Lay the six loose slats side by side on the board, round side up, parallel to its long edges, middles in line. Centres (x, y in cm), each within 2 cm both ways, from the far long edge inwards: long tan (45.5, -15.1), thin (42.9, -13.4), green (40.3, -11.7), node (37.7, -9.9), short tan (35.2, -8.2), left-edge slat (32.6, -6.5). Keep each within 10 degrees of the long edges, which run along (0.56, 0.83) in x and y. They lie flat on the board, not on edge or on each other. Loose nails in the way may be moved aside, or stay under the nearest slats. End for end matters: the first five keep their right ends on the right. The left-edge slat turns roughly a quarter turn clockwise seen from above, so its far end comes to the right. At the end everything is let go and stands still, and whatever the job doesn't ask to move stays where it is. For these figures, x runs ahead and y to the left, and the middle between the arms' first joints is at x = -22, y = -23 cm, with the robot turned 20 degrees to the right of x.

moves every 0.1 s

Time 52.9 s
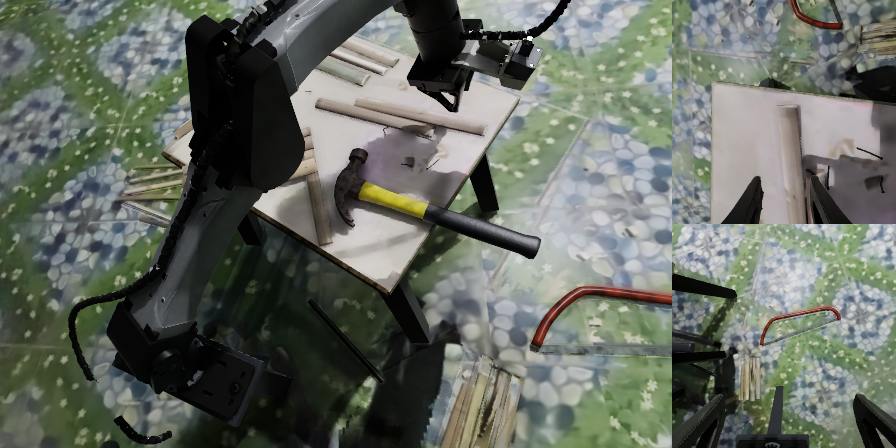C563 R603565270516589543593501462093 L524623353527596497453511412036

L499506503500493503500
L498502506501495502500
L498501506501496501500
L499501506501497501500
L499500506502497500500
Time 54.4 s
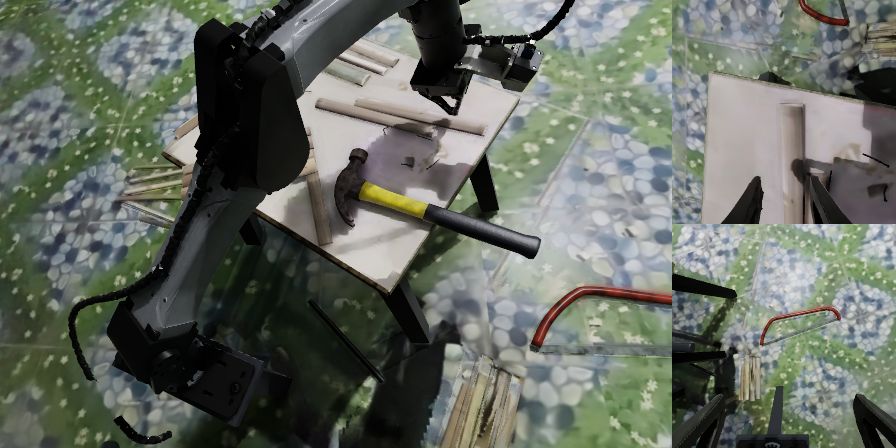C563 R603565270516589543593501462093 L523625355525597499458510410036

L500496500
L500496500
L500496500
L500496500
L500496500
L500496500
L500496500
L500496500
L500496500
L500496500
L500496500
L500497499
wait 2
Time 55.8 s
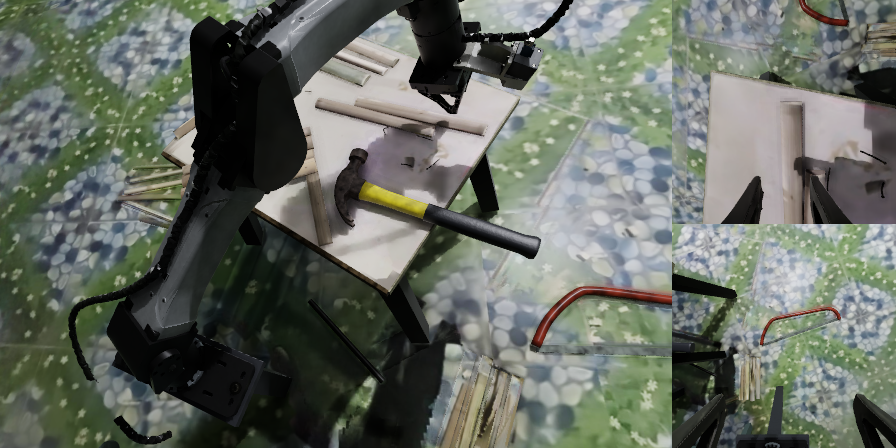C563 R603565270516589543593501462093 L523624355525597499459510410036

hold
L501502500
L501502500
L502511500498499501500
L503521500497497502500
L501529499496497504500
L500537498495497505500
L500541497494498506500
L499540497494498506500
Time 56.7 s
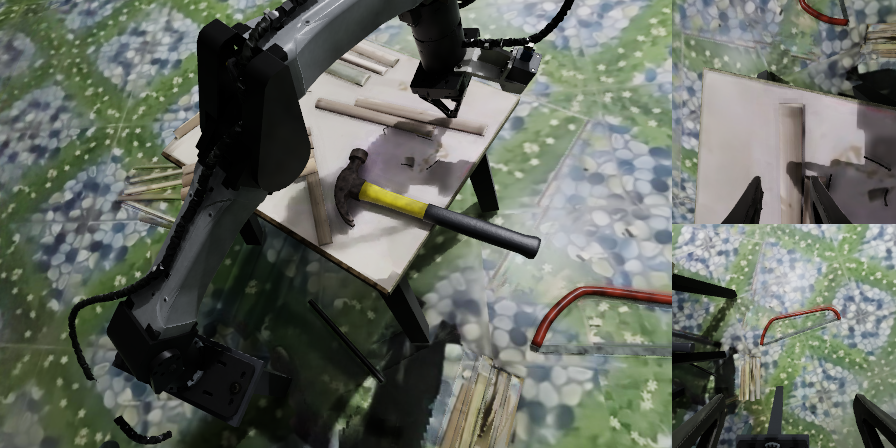C563 R603565270516589543593501462093 L523628355524597498460508409036

L499536497495499505500
L498530496496499505500
L498526496496499504500
L498527496496499504500
L498527496496499505500
L498527496496499505500
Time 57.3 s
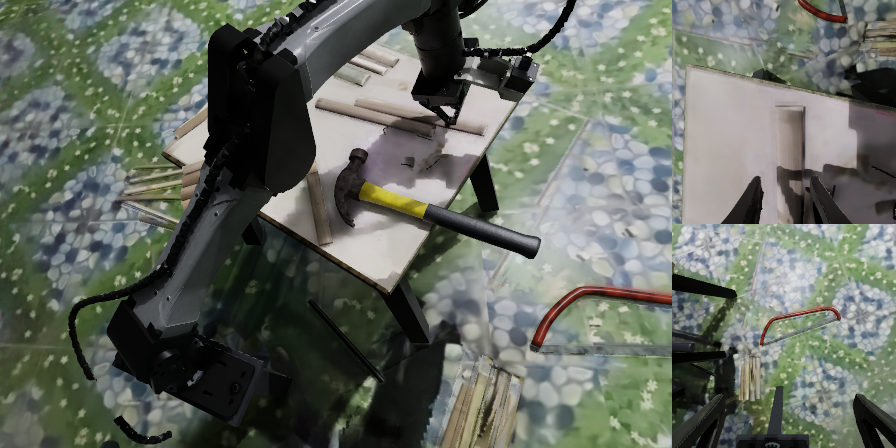C563 R603565270516589543593501462093 L523631355522597497460506408036

L498526496496499504500
L498523496496499504500
L498522496496499504500
L498521496496499504500
L497519495497499504500
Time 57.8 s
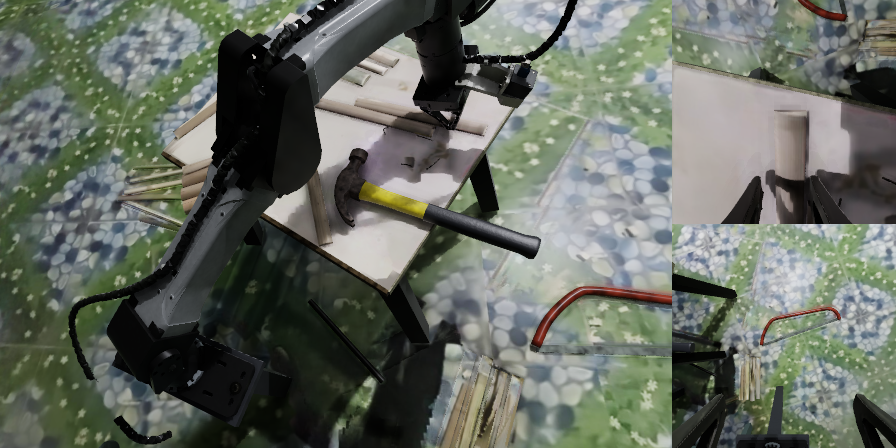C563 R603565270516589543593501462093 L523635355521598495461504408036

L497512496498500503500
L498506496
L498506496
L498506497499500502465
L497506497499500502465
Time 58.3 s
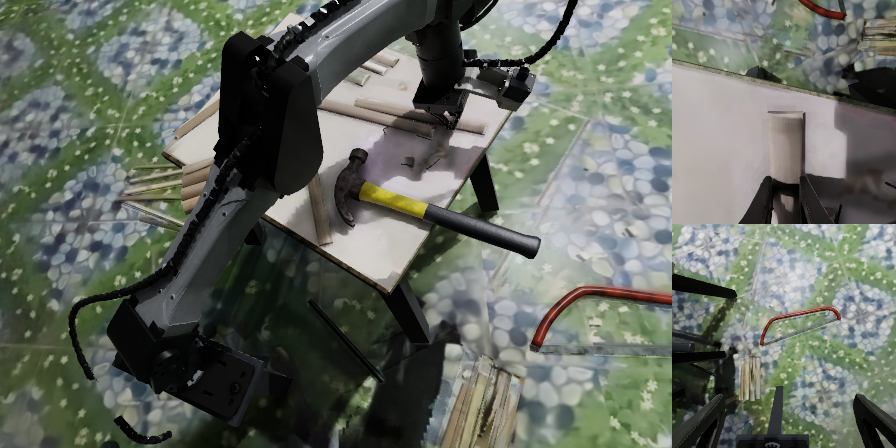C563 R603565270516589543593501462093 L523636354520598495461503408021

L498505498499500502481
L498505497499500502480
L498505498499500501480
L498505499
L497505498
L498505498
L498505497
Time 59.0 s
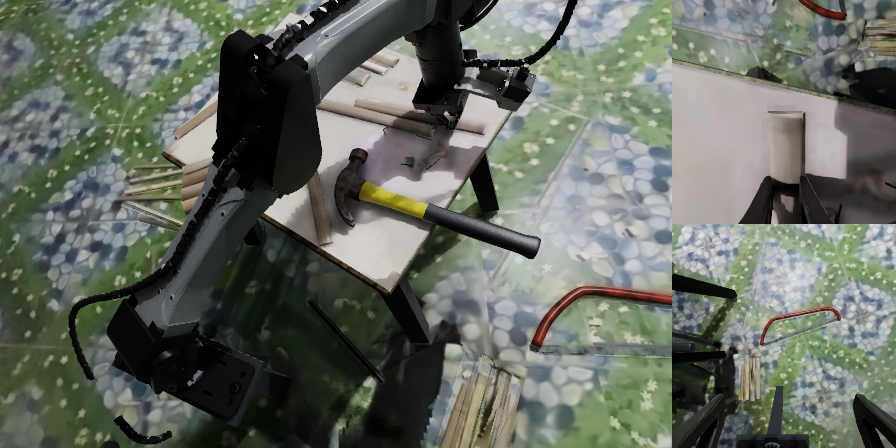C563 R603565270516589543593501462093 L523636354520598495461503408021

L498505497
L498505497
L498505498
L498505498
L500490499501500499490
L502475501503500497490
L499458506506501495490
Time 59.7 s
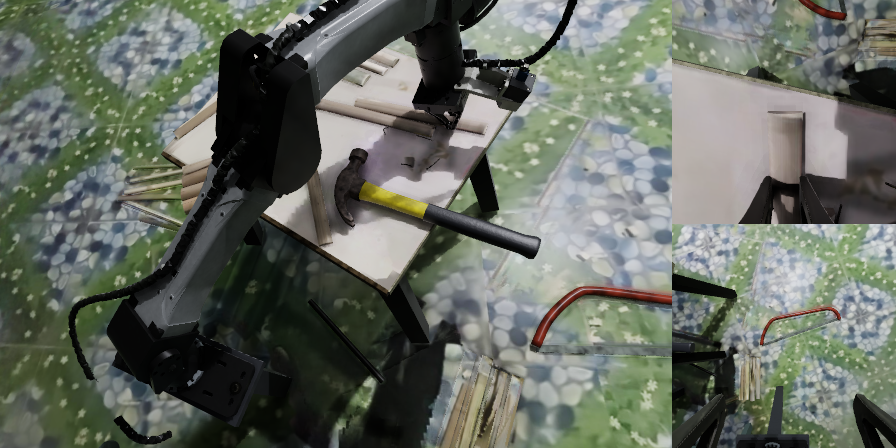C563 R603565270516589543593501462093 L523636354520598495461503408021

L497442511509502492490
L480436526511505492490
L462433541513507492490
L436454554510510495490
L419475558508513498490
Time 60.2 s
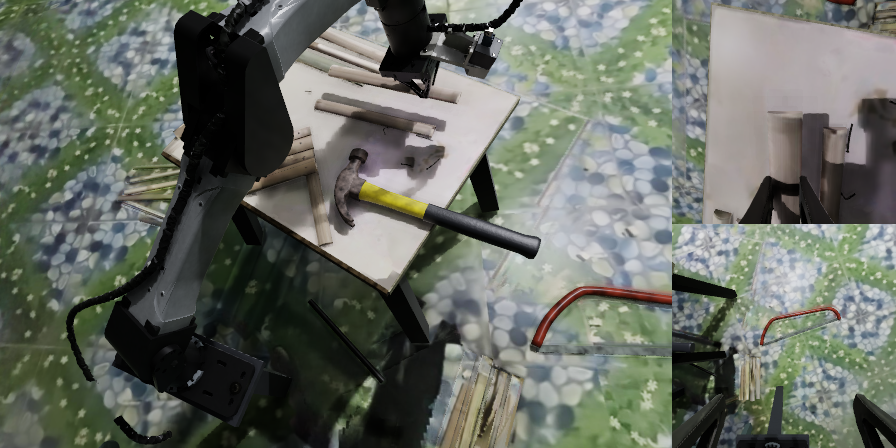C563 R603565270516589543593501462093 L513626363523597500459510409021

L415491550504516500490
L419498538502519500490
L441499523501518499490
L459501513500517498490
L482501504500513498490
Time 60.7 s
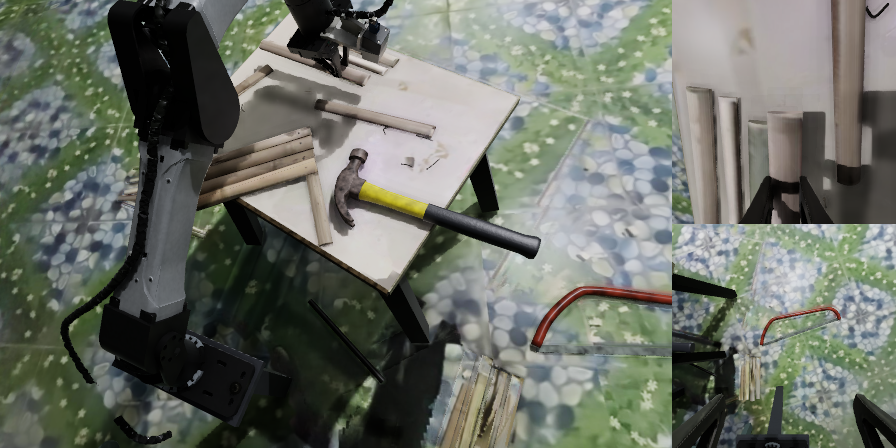C563 R603565270516589543593501462093 L479628381519598500449510414021

L498500498499510497490
L506495497500507496490
L506494497500505496490
L507494498500504496490
L506494498500503496490
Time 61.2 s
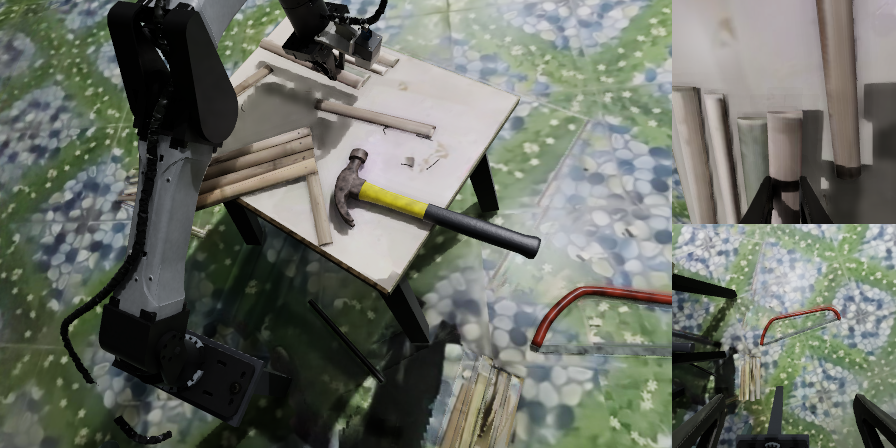C563 R603565270516589543593501462093 L477629381519598498443509418021

L506494498500502496490
L506494498500502497490
L504494499
L503495499
L502495500
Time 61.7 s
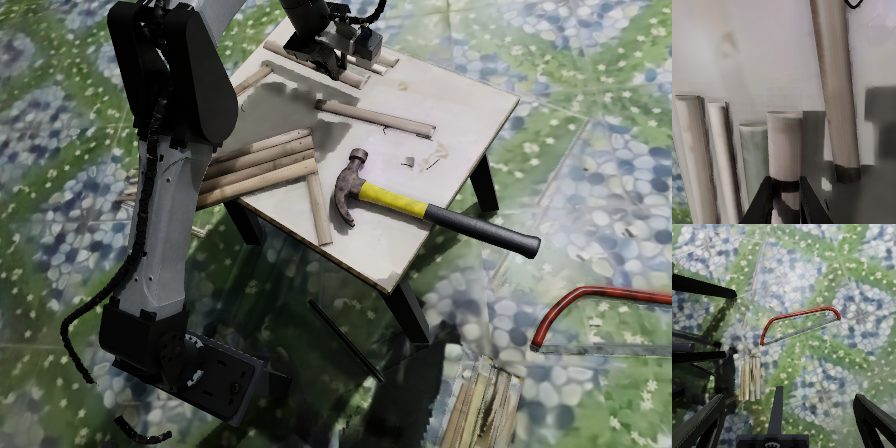C563 R603565270516589543593501462093 L478629381521598497442510419021

L502495501
L501496501
L501496501
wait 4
L499506500499500501490
L498513498497500501490
L498518498496500502490
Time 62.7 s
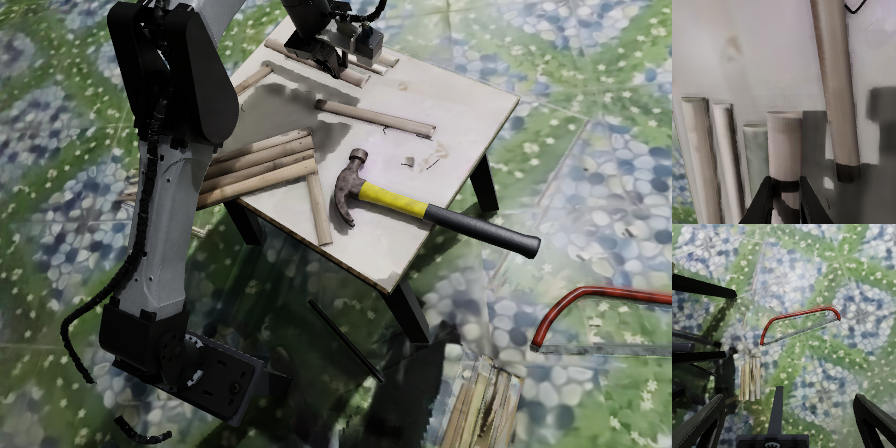C563 R603565270516589543593501462093 L479628381522598497442511419021

L498524497495499502490
L498525496495499502490
L497523496495500502490
L498520497496500502490
L498518498496500502490
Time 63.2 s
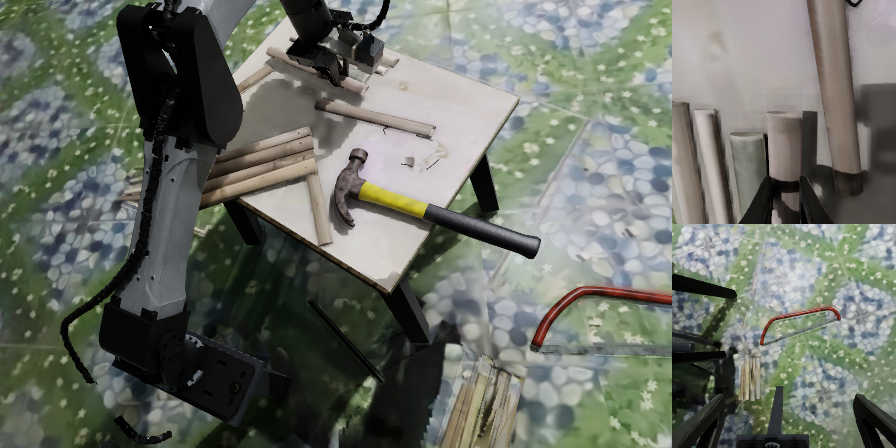C563 R603565270516589543593501462093 L478632380520598494442507419021

L499515499497500501490
L499512499
L498510498
L498510498
L498510498
L498510498
L498509498
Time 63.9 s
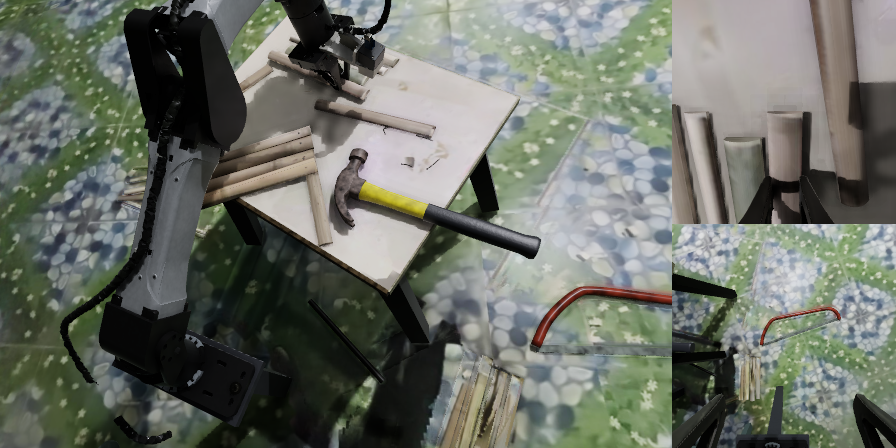C563 R603565270516589543593501462093 L478634380520598493442506419021

L499506498
L499503499
hold
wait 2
L501500500500500500514
L500500500500500500508
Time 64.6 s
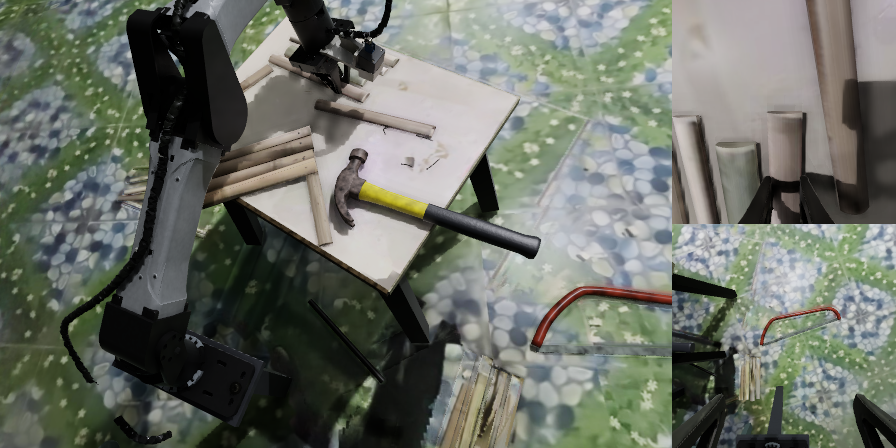C563 R603565270516589543593501462093 L478636379519598491441505419026

L500499500500499500506
hold
L501485503504500499500
L502470505507500498500
L500453509510497496500
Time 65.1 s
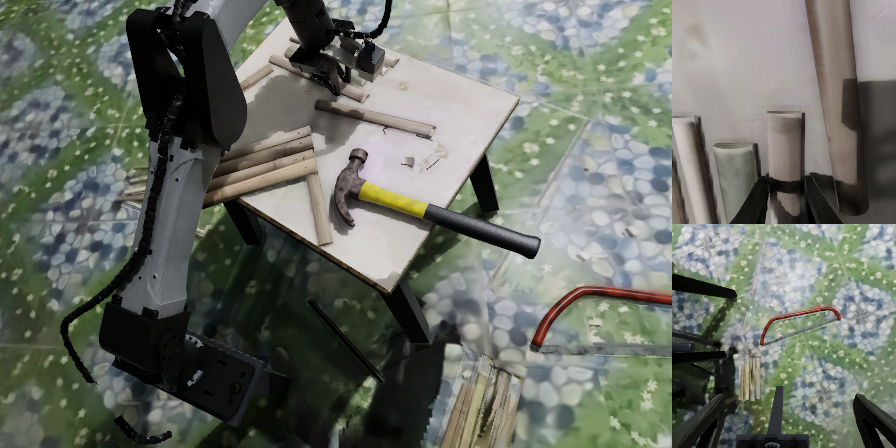C563 R603565270516589543593501462093 L478636379519598491441504419028

L496436512514495495500
L479430517514483497509
L461431520513471499509
L435452523508455502505
L416474523503444505500
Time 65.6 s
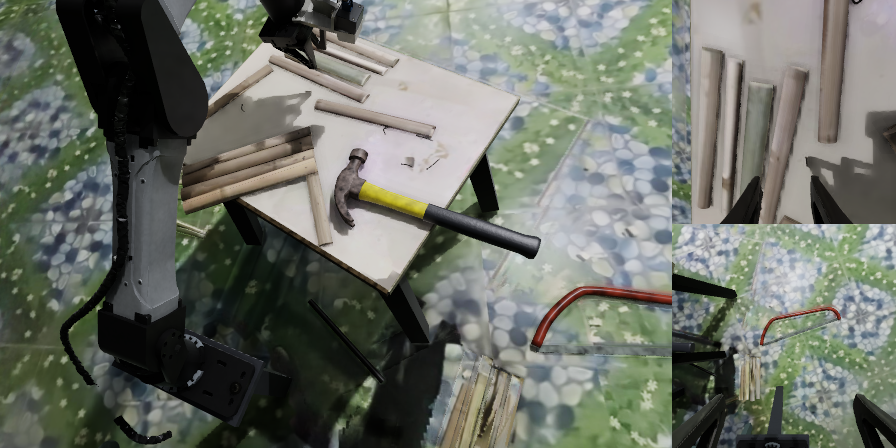C563 R603565270516589543593501462093 L467620382521598503465510407036

L406492518500436507500
L404498514500433508500
L412498507502436509500
L419493505504439509500
L438488505507451508500
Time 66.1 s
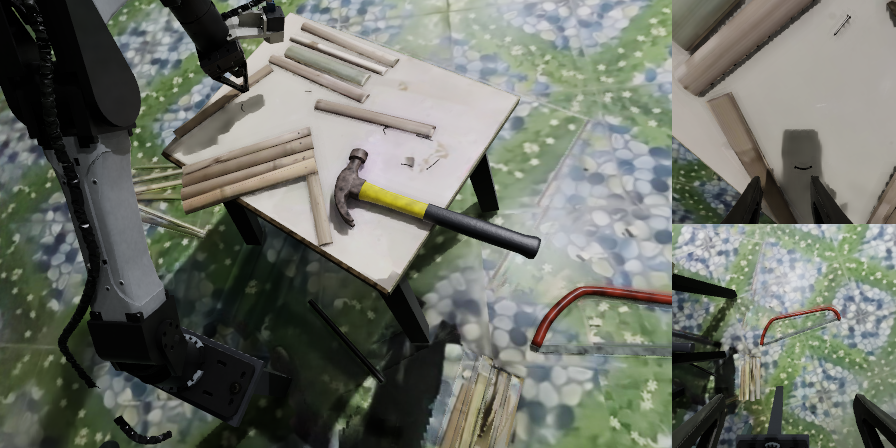C563 R603565270516589543593501462093 L435628381509600502533499406036

L452485506508462508500
L472483508508476506500
L484481510508486505500
L490479509508492504500
L491479508507495504500
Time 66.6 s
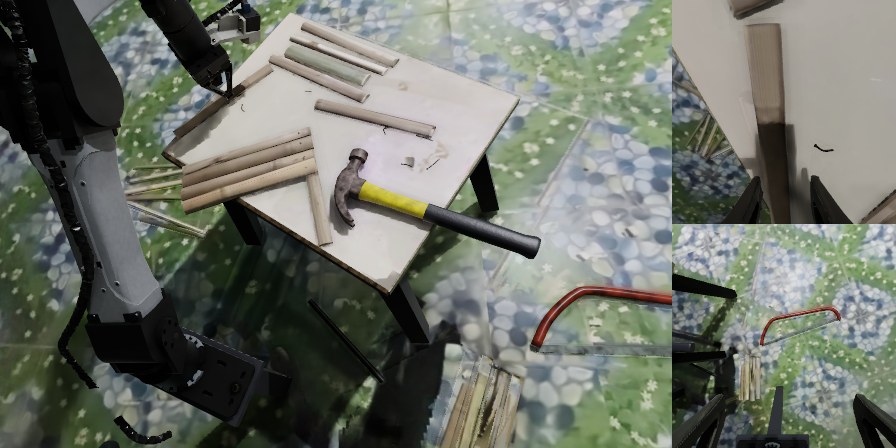C563 R603565270516589543593501462093 L425630381504600503560500420036

L491479508507496504500
L491479507507497504500
L491479507507497504500
L492480507507498503500
L494485505505498502500
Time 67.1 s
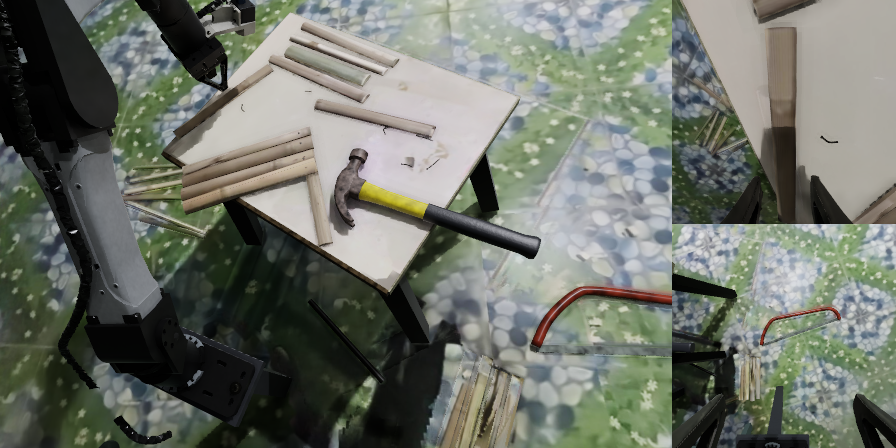C563 R603565270516589543593501462093 L424625382501600508561506421036

L496494503502499501500
L498501501
L499504500
L500504500
L500504500
L500504500
L501503500
L501503500
L501503500
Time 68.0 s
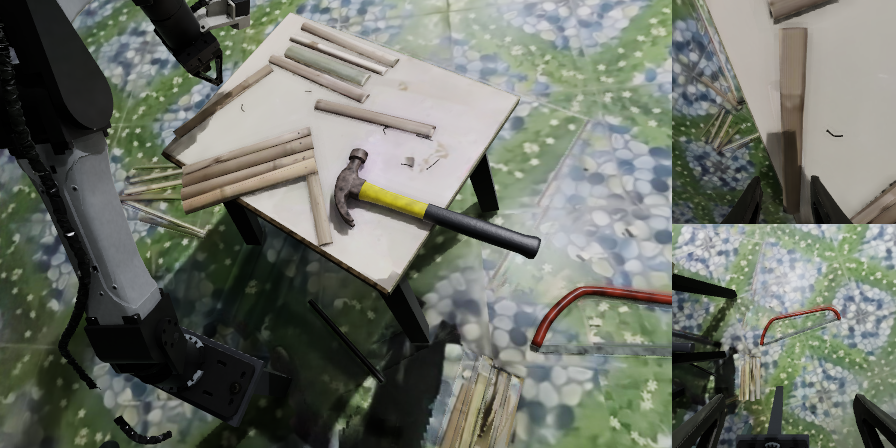C563 R603565270516589543593501462093 L423623383500599510562508422036

L501504500
L501504499
L501504499
L501504498
L501502499
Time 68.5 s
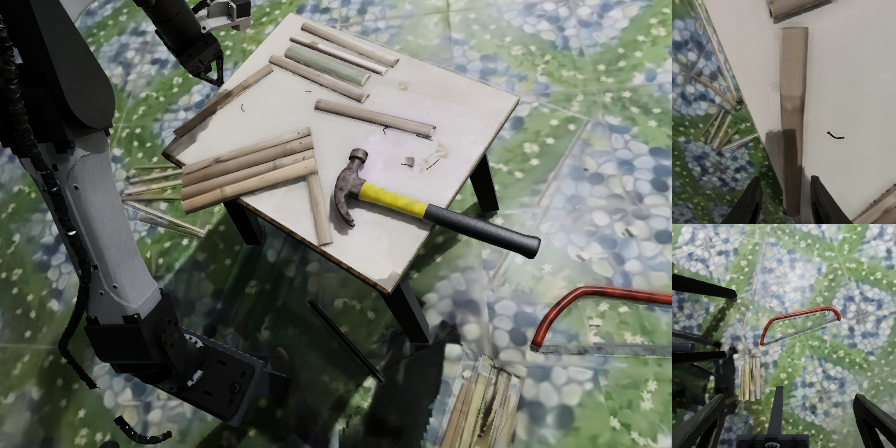C563 R603565270516589543593501462093 L423624383500600510562508422036

hold
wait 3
L501509500498499500500
L500519499496498500500
L500526497494498500500
L500529496493498500500
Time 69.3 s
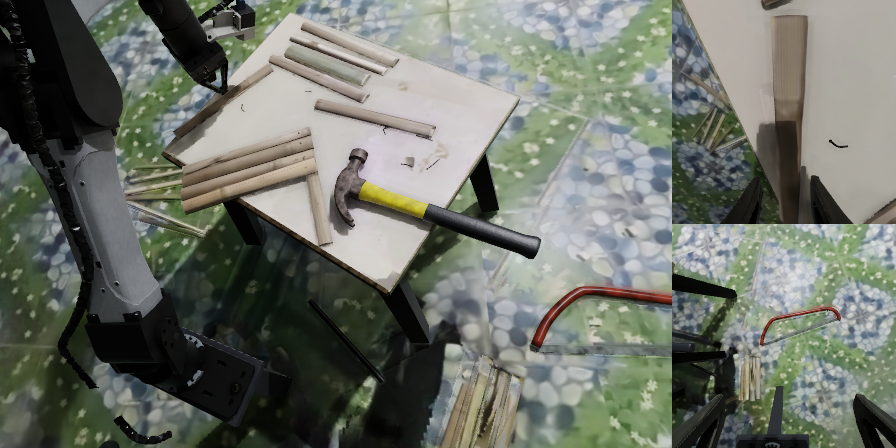C563 R603565270516589543593501462093 L423630382500600504562503422036

L500522496494498500500
L501516497496498500500
L500509499
L500506500499499500500
L501506500
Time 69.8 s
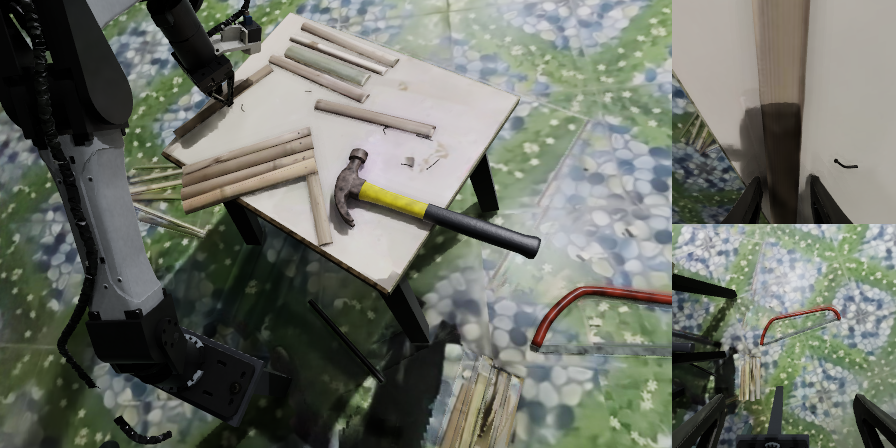C563 R603565270516589543593501462093 L423636381500600500563500422036

L501508499
L500506500
L500505499
L501505498
L500505498
L500505498
L500505498
L500505498
L500505498
L500505498499499500464
L500505498498499500464
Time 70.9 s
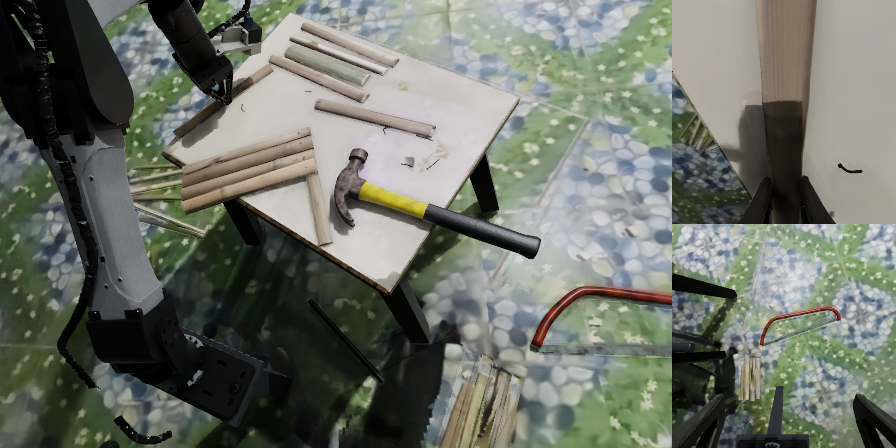C563 R603565270516589543593501462093 L423636382500600500563500423022

L501505497498500500479
L501504497498500500479
L501504497498500500479
L501504497
L501504497
L501504497
L501504497
L501504497
L501504497
L501504497
L501504497
L501489500502500500490
L501475503505500500490
L503458505510502500490
L505441508514504500490
L517433509516517501490
L528430510518529501490
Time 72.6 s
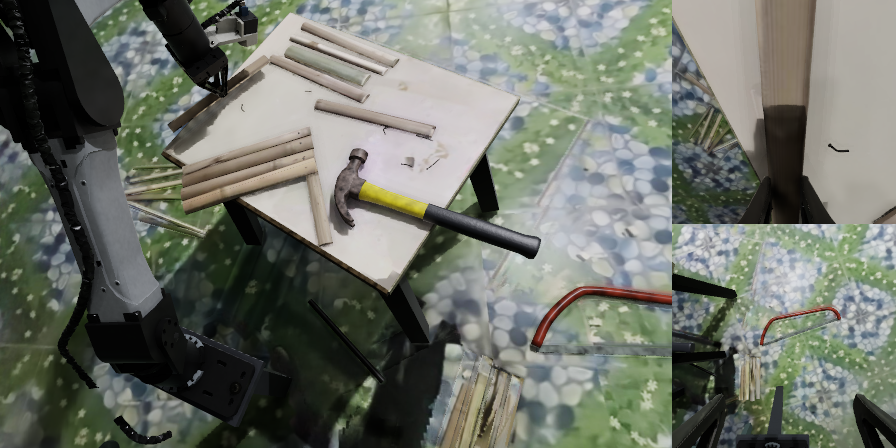C563 R603565270516589543593501462093 L423631382500600504562503421022

L542447504514545503490
L552466498509556505490
L556485492505564506490
L555495490503567506490
L550499490502565505490
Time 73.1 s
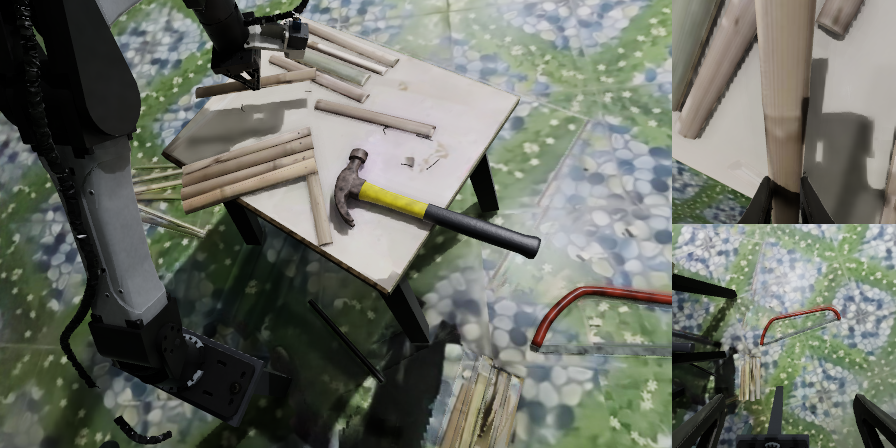C563 R603565270516589543593501462093 L442626378501600507503507400022

L545501491502562504490
L534503493502550503490
L525506493500540503490
L514503498501525502490
L508498502501515501490
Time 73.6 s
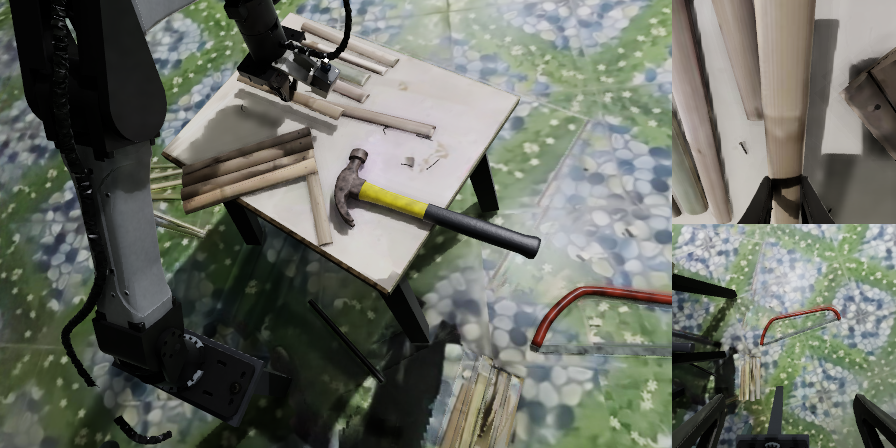C563 R603565270516589543593501462093 L456630374501600504447504416022

L504493503502509500490
L503491504503506500490
L503490505503504499490
L503489505503503499490
L503489504503503499490
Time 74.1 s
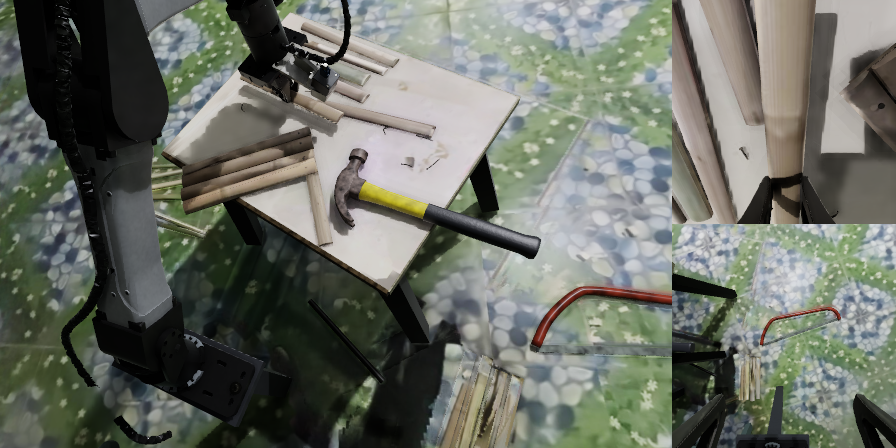C563 R603565270516589543593501462093 L456631374501600504443504418022

L503489504503503499490
L502490504503502499490
L502490504
L501491503
L501492502
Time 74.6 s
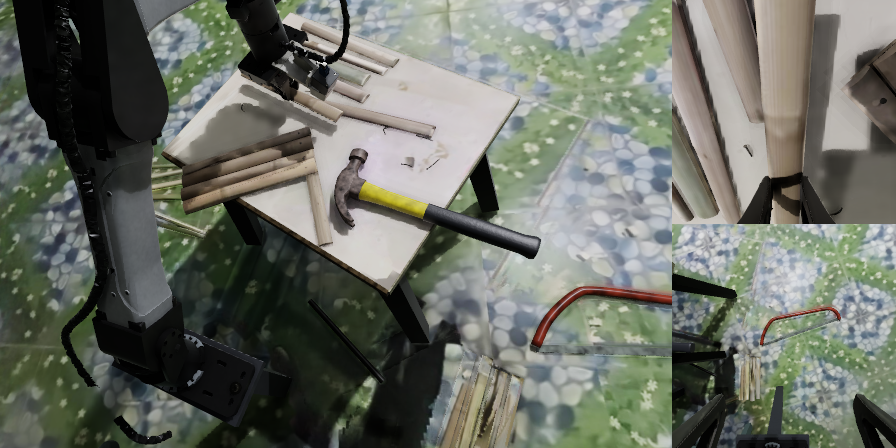C563 R603565270516589543593501462093 L456630375502600505441505419022

L501493501
L501493501
L501493501
L500494501
L500496501
hold
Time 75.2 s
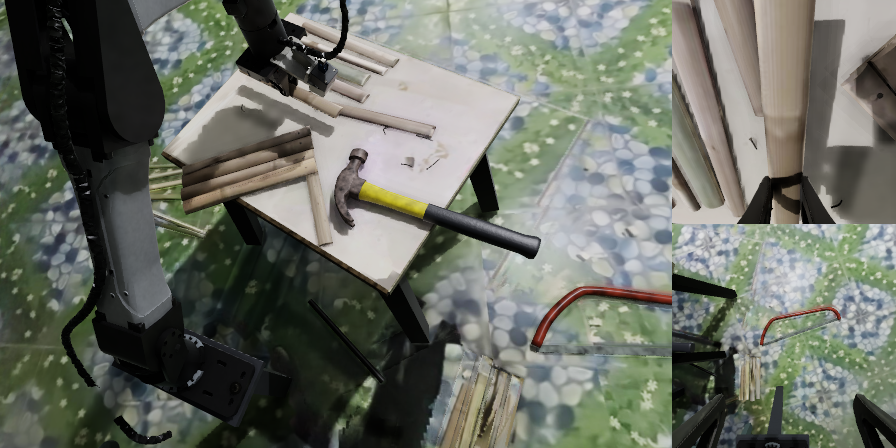C563 R603565270516589543593501462093 L457628375502600507441507419022

hold
L500502499
L500502499
hold
L500502499
L500502499
L500502499
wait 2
L500509498497500501490
L499516497496500501490
L499521495494500502490
L498526494493500502490
L498528494493500502490
L498527494493500502490
L499523495494500502490
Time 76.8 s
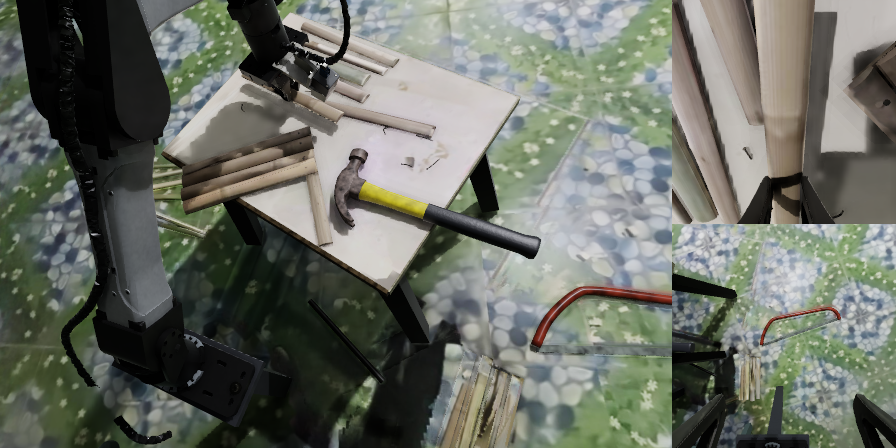C563 R603565270516589543593501462093 L456631375501600504441504419022

L499520495495500502490
L498518496495500502490
L498517496495500502490
L498516496496500502490
L498516496496500502490
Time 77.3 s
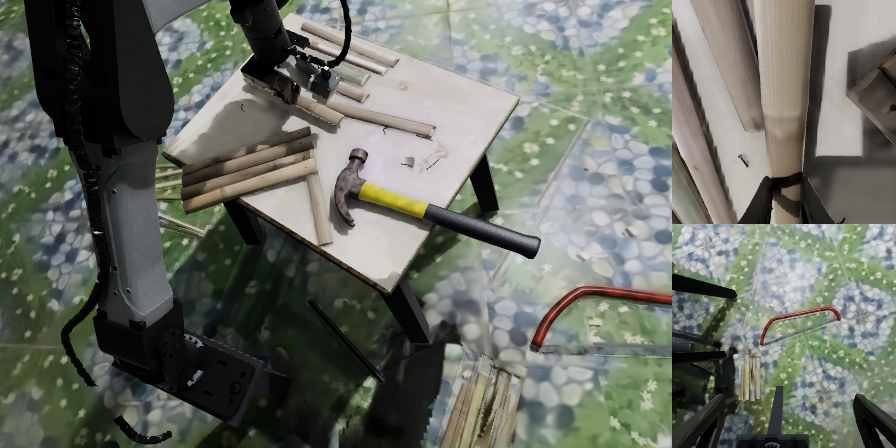C563 R603565270516589543593501462093 L456633374501600503441503419022

L498513496496500501490
L498509497
L499506498
L500504499
hold
